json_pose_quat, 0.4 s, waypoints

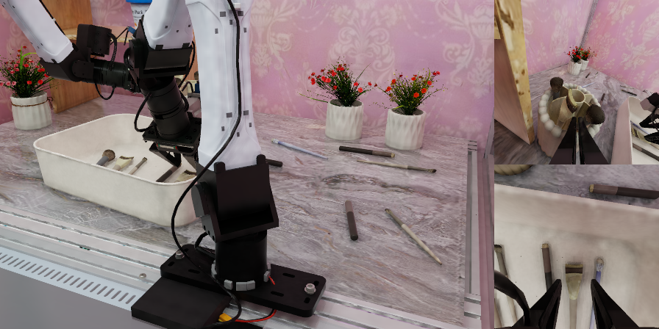R 258 -76 41, 43 1 -90, 3 -100 0, 42. L 468 95 132, 42 -90 -16, -84 -45 30, 4. Camera -438 -509 378, 84 38 -39, 41 -91 0
{"right": {"position": [0.258, -0.076, 0.041], "rotation": [0.000, -0.975, -0.013, -0.220], "gripper": 0.042}, "left": {"position": [0.468, 0.095, 0.132], "rotation": [0.428, 0.697, -0.306, 0.487], "gripper": 0.004}}

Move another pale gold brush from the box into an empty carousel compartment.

{"right": {"position": [0.260, -0.073, 0.013], "rotation": [-0.002, -0.975, -0.001, -0.222]}, "left": {"position": [0.466, 0.096, 0.118], "rotation": [0.432, 0.712, -0.298, 0.466], "gripper": 0.005}}
